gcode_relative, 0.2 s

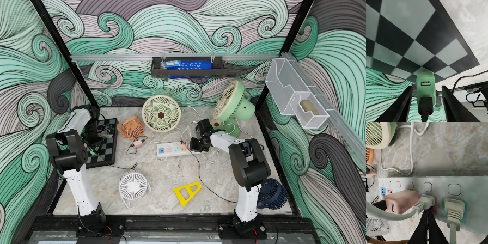R 379 -100 45, 24 46 -85, 10 -89 -45, 0. L 349 429 90, -25 19 -95, -62 -79 0, 51. Camera -128 -68 867, 65 2 -76, 1 -100 -2

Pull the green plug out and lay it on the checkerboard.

T2 G91 G1 X-0.4 Y-2.6 Z26.0 A-0.2 B-0.5 C-0.3 S51.6
